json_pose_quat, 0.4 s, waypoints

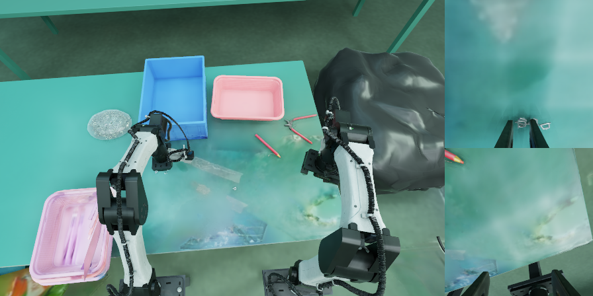R 292 -298 174, 0 1 -100, -42 -91 -1, 59. L 423 197 16, -1 0 -100, -100 -3 1, 17. Camera 47 -16 899, 44 -1 -90, -6 -100 -2
{"right": {"position": [0.292, -0.298, 0.174], "rotation": [0.005, -0.977, 0.215, 0.003], "gripper": 0.059}, "left": {"position": [0.423, 0.197, 0.016], "rotation": [0.003, 0.716, -0.698, -0.003], "gripper": 0.017}}

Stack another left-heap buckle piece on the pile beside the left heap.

{"right": {"gripper": 0.060}, "left": {"position": [0.423, 0.197, 0.015], "rotation": [0.004, 0.716, -0.699, -0.004], "gripper": 0.004}}
